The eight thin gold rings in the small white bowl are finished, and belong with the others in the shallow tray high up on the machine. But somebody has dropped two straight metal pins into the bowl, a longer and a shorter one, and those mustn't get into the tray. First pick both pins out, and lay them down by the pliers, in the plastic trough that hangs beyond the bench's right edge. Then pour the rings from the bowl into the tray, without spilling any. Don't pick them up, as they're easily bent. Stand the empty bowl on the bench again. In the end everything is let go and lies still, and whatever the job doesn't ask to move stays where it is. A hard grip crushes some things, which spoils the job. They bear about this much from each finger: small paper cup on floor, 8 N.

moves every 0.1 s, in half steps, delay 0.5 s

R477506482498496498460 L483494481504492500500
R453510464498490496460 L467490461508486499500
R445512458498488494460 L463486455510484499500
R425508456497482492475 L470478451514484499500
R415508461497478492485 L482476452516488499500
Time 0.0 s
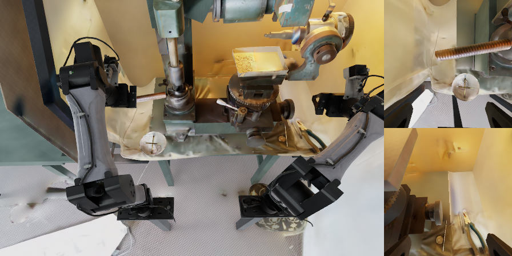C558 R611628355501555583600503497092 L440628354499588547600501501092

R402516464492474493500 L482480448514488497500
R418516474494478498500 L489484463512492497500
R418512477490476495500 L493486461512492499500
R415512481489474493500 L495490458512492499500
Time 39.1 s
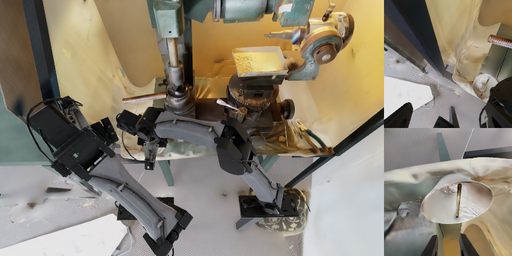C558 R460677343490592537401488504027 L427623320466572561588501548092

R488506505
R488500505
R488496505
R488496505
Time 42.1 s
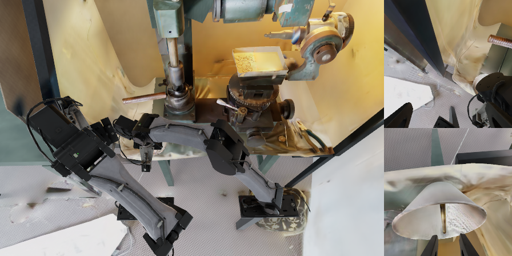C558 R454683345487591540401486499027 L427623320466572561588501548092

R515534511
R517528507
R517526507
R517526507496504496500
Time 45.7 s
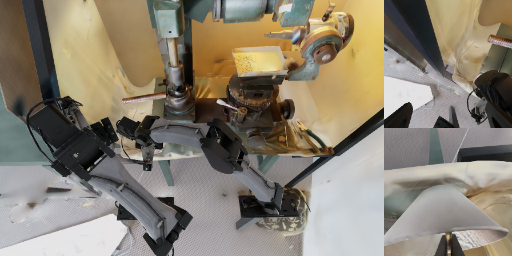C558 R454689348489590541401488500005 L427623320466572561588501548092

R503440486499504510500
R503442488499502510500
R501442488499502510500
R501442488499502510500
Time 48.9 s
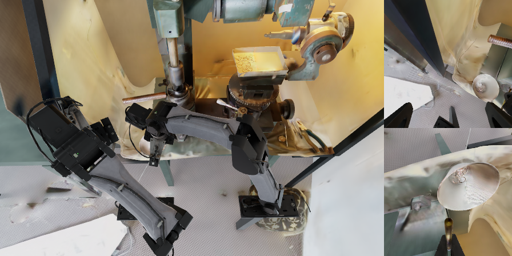C558 R471668343488593535403481516005 L427623320466572561588501548092

R588480483487538509500
R590480483487540509500
R586484483487538507500
R586484483487538509500
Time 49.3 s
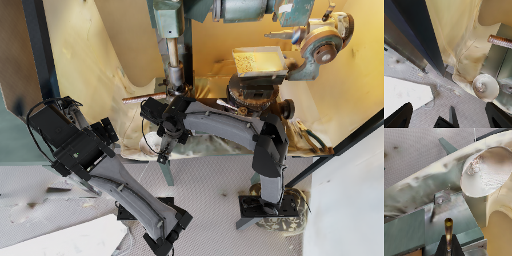C558 R483662341488594533409477534005 L427623320466572561588501548092

R586486481489540509500
R582492482489538507500
R584490482489538509500
R585492485489538509500
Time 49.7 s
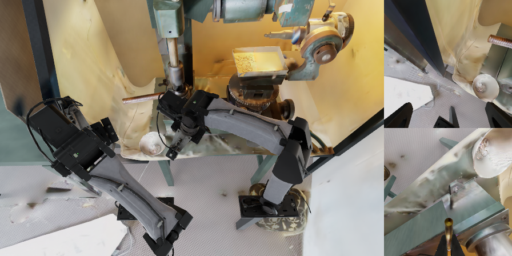C558 R495657340488594532417473549005 L427623320466572561588501548092

R579496484489536509500
R579496484491538509500
R581498484491538509500
R573502488491536507500
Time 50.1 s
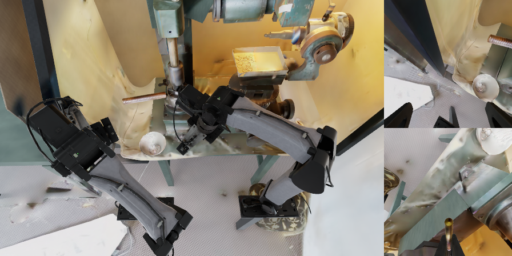C558 R509650338488594533431468565005 L427623320466572561588501548092

R577502490493536510500
R577504490493538510500
R569508491493534510500
R569506493493534510500
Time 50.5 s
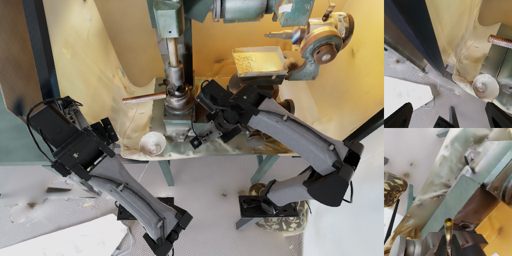C558 R521647337489593534445465576005 L427623320466572561588501548092

R573508496493538510500
R560512497493532508500
R562516497493534510500
R566518497493536510500
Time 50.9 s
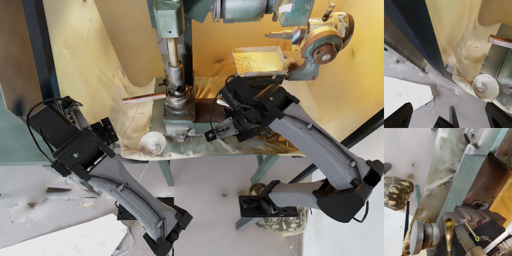C558 R536643336491592538466462586005 L427623320466572561588501548092

R552520498493530510500
R548520498495528508500
R542522497493524510500
R546522500493526510500
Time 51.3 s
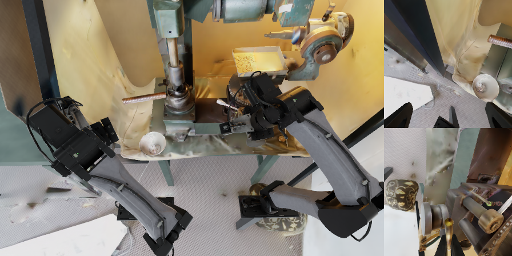C558 R547642336494591540484460590005 L427623320466572561588501548092

R528520500493516508500
R518520499496510506500
R516520499496510506500
R520518500496512506500
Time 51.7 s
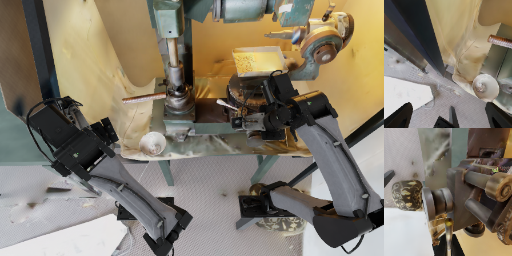C558 R558642336499591540504460591005 L427623320466572561588501548092

R518516501496510506500
R514518503496508506500
R512518501496506506500
R512518501496506504500
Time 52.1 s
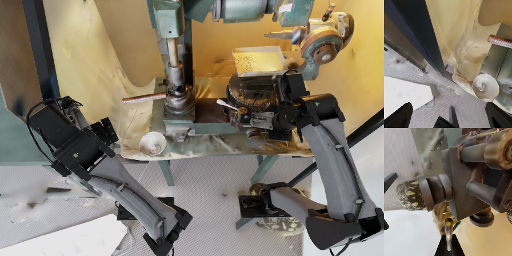C558 R564643336502592540516460590005 L427623320466572561588501548092

R512516503496506504500
R506516502496502504500
R502516502496500504500
R498516504496496504500
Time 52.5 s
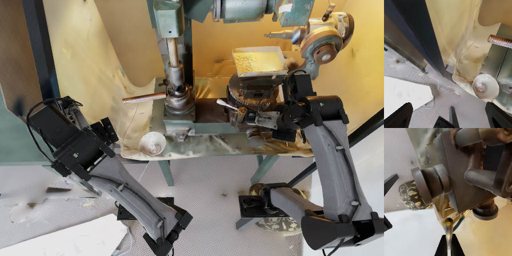C558 R568643336504592539523461589005 L427623320466572561588501548092

R496516504496496504500
R496516504496496504500
R496516504496498504500
R496516504496498504500
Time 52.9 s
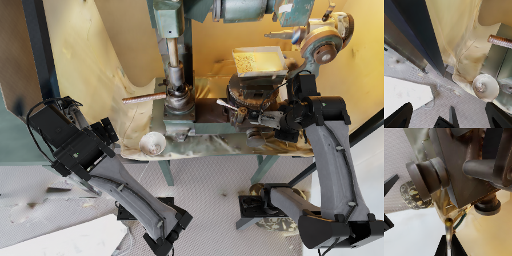C558 R570643335505592539527461588005 L427623320466572561588501548092

R496516504496498504500
R496516504496496504500
R496516504496496504500
R498514504
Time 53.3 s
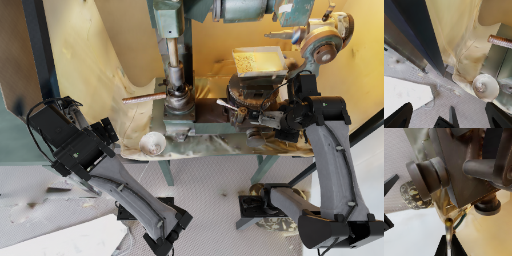C558 R570644335505592539526461588005 L427623320466572561588501548092

R498512504
R498510504
R498510506
R498510506
R498510506
R498510506
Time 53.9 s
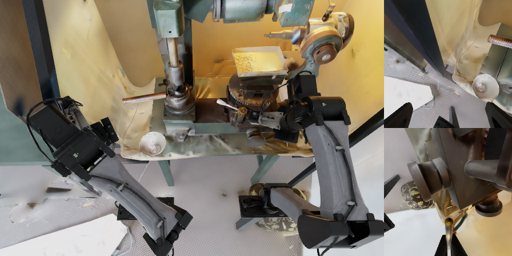C558 R570644335504592538526462589005 L427623320466572561588501548092

R498510506
R498510506
R498508506
R500504506
R499502508
R499502508
R499502508
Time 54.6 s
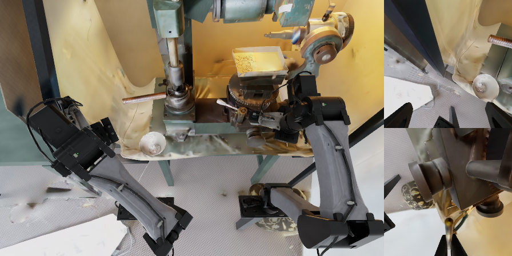C558 R570645335503593538526463589005 L427623320466572561588501548092

R499502508
R499500508
R528504506500516502500
R558506505498534504500
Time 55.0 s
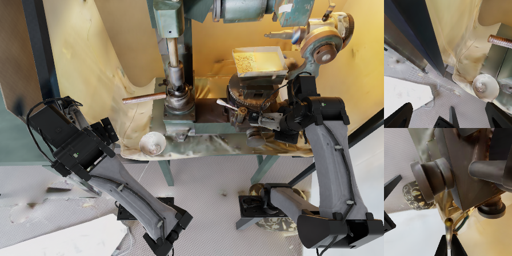C558 R569645335503593537526464589005 L427623320466572561588501548092

R580508502496546506500
R582508502495546508500
R580508504493544510500
R578506508493544510500
R579502516493542510500
R580498524493544508500
R582504530493544508500
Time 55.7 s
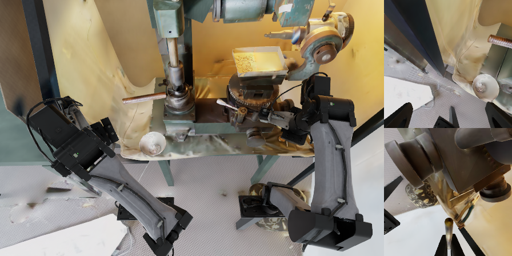C558 R579646334508593535544465583005 L427623320466572561588501548092

R579512536491546507500
R560510529494536504500
R559516535492536501500
R563520537490538501500
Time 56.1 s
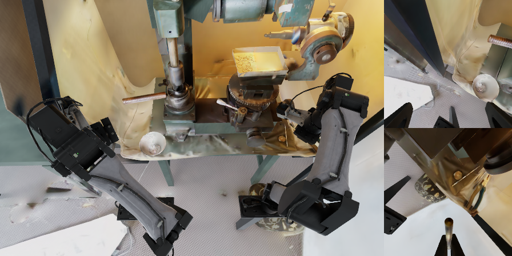C558 R595650334511597523568476570005 L427623320466572561588501548092

R561520535490536499500
R563530539486540499500
R561534541484542497500
R555526538486538497500
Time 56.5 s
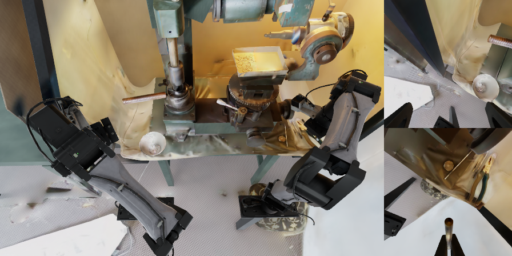C558 R603654338508598516579484559005 L427623320466572561588501548092

R553538538484538497500
R549544540482540497500
R547542540482538497500
R543552543480538496500
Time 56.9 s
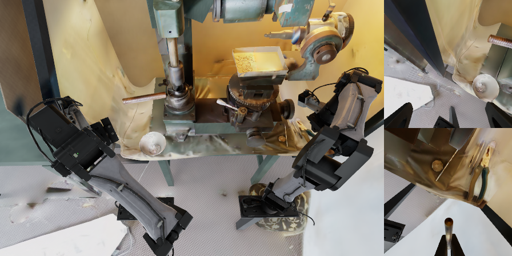C558 R612660345506600508589491544005 L427623320466572561588501548092

R537556543480540496500
R531556543480538496500
R523564542478536496500
R517568539476536496500
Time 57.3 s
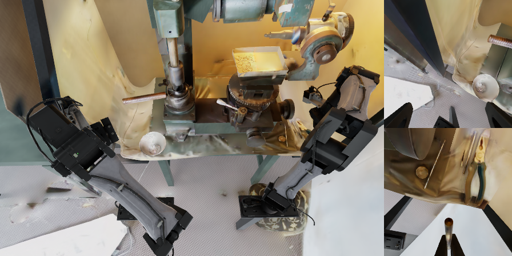C558 R618666351504600501595496531005 L427623320466572561588501548092

R515572539474536496500
R501576534472534496500
R486578527472532496500
R475574518470530496500
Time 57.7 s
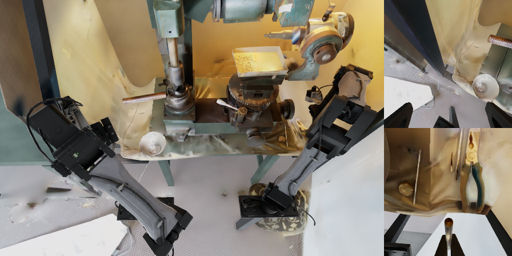C558 R623677359500600492599501512005 L427623320466572561588501548092

R479556512474524494500
R488550497480516494500
R496544480482510495500
R500546474486506495500
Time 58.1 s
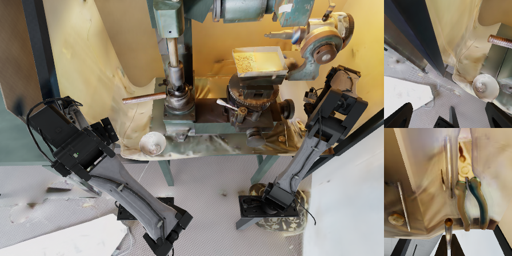C558 R625690367497599484600502496005 L427623320466572561588501548092

R500548474486504495500
R504544478488502495500
R505536482490502493500
R505534482489502493500
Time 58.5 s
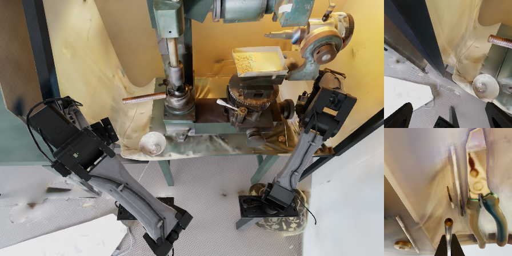C558 R621697370495598479599502488005 L427623320466572561588501548092

R504532480488502495500
R504530480488502495500
R502534478486502495500
R502530476486502495500
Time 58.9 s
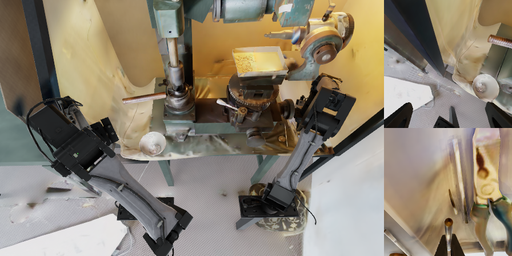C558 R620702369495597478599502487005 L427623320466572561588501548092

R504524478486502495500
R502520480486502495500
R502518480486502497500
R502518478486500497500
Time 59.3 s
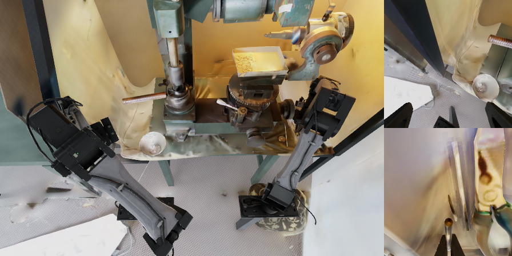C558 R620705368495598478599502487005 L427623320466572561588501548092

R500518478486500497500
R500518478486500497500
R500516478486500497500
R500516478486500499500
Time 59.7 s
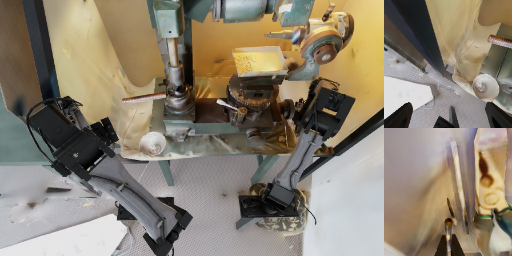C558 R621706368496598479599501487005 L427623320466572561588501548092

R500514478486500499500
R500514478486500499500
R500514478486500499500
R500514478486500499500
R500514478486500499500
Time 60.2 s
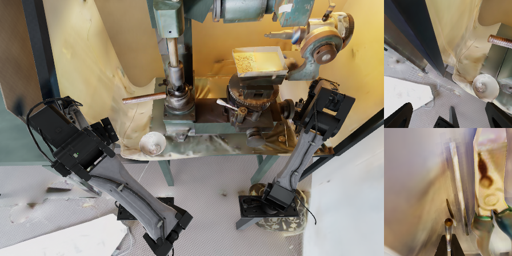C558 R621707368497598479599500487005 L427623320466572561588501548092

R498514478486500499500
R498512480488502499500
R495506486490502501500
R493502487492502501500
R493502487494502502500
R493500489494502502500
R493500489494502504500
R491500489494502504500
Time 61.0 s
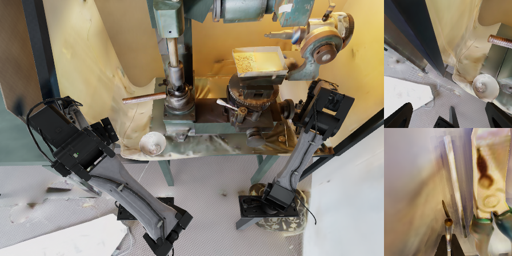C558 R622708367498597476599498487005 L427623320466572561588501548092

R493500489494502504500
R491500489494500504500
R491500489494500504500
R491500489494500504500
R493500489494502504514
R493500489494502504513
R493500491496502502508
R490500493
R490500493
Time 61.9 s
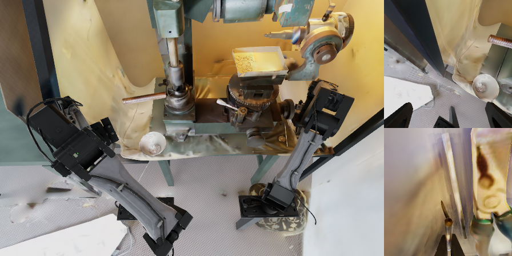C558 R622708367499597475599498487005 L427623320466572561588501548092

R490500493
R498466496498500504500
R506432496500498504500
R516392479506490500500
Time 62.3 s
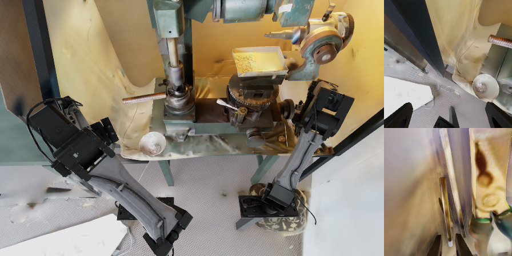C558 R622708366499597474599497487018 L427623320466572561588501548092

R527362466516482495500
R522340446525474492500
R513366461523478492500
R503370458523472490500
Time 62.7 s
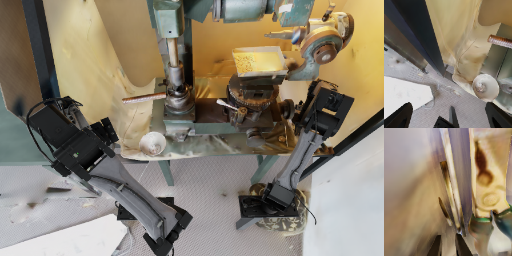C558 R622707366498596472599498487018 L427623320466572561588501548092

R486386451523466488500
R469380431523462486500
R459366429532458480500
R455360432538456477500
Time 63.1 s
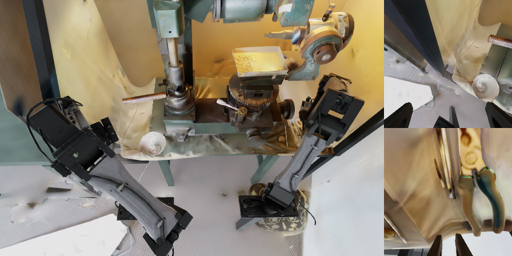C558 R625689359501598479600498492018 L427623320466572561588501548092

R441376433538454477500
R433392437534452479500
R430414450529452482500
R428430466527454484500
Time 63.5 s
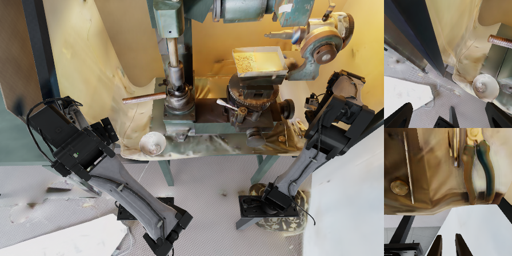C558 R619674349507599489600494506018 L427623320466572561588501548092

R435446481525458488500
R429454488525458490500
R424456494529456490500
R436462501525462492500
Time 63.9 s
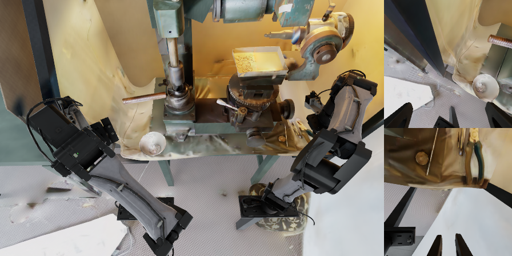C558 R609656336519598506595480523018 L427623320466572561588501548092

R431462507527460492500
R425464512527456492500
R441472515525464494500
R438468517524464496500
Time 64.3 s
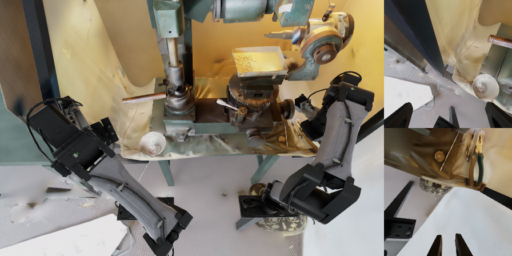C558 R598650332521596518588473539018 L427623320466572561588501548092

R432466523526460496500
R444470522522466496500
R440466519524466498500
R436462521524466498500
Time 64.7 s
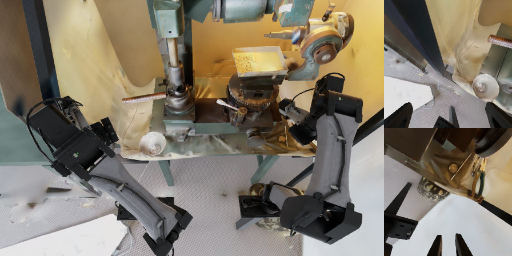C558 R587647331519594528577468555018 L427623320466572561588501548092

R446464522524470498500
R442458520526470498527
R438452521528470498527
R444452522526472500515
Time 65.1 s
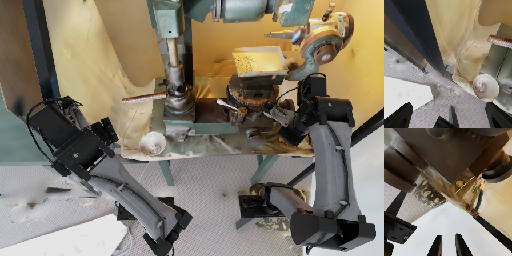C558 R578645332513593534566466567018 L427623320466572561588501548092

R442448522528474502500
R438448521526472502500
R440452521524474502500
R436454521524474504500
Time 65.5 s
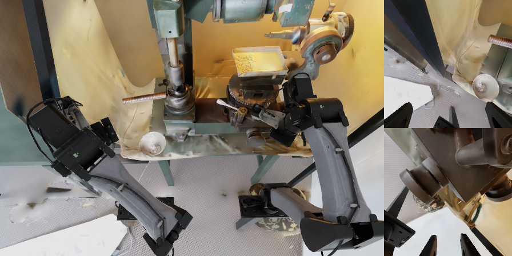C558 R566645333506593537550465579044 L427623320466572561588501548092

R428458520522472502500
R430458519522472504500
R426462522520474506500
R424468526520476506500
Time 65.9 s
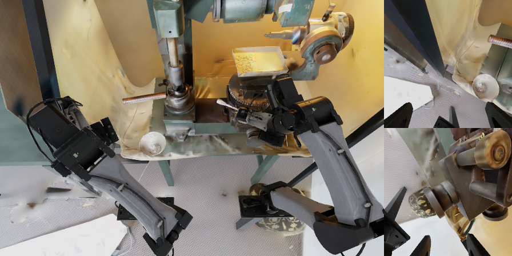C558 R557642333500591541536462585045 L427623320466572561588501548092

R414468527521472508500
R407472531521474510500
R403474537523474512500
R395476538523474514500
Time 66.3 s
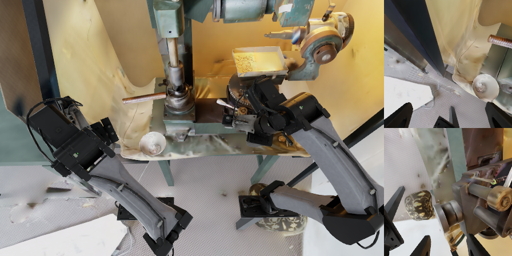C558 R546642333495592539517462591045 L427623320466572561588501548092

R415472535523482516500
R411472533523482516500
R405474533523478516500
R391480530521474516500
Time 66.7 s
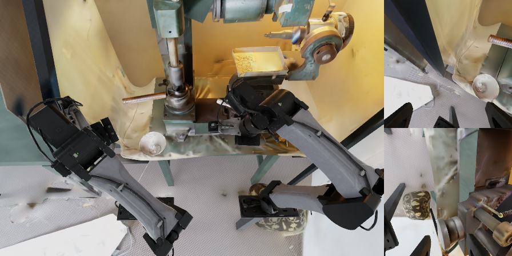C558 R534645332493593535500465594045 L427623320466572561588501548092

R409478531521480518500
R407478529521480518500
R402480526521478518500
R386486523521472516500
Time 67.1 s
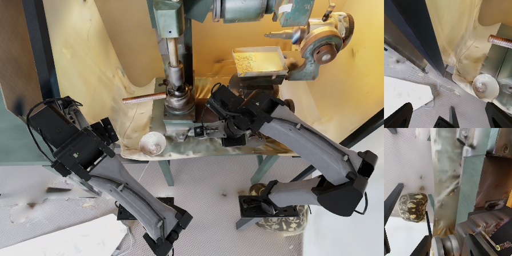C558 R524648333491594534488465593045 L427623320466572561588501548092

R404482525519478516500
R404484523519478518500
R400484522519478520500
R386490517519474518500
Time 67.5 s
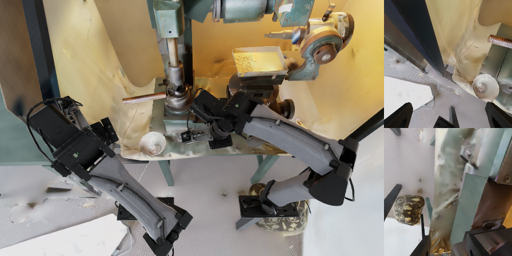C558 R515652333489594533480466592045 L427623320466572561588501548092

R400486518517478517500
R398488518517478519500
R396488516517478519500
R385496513517474519500
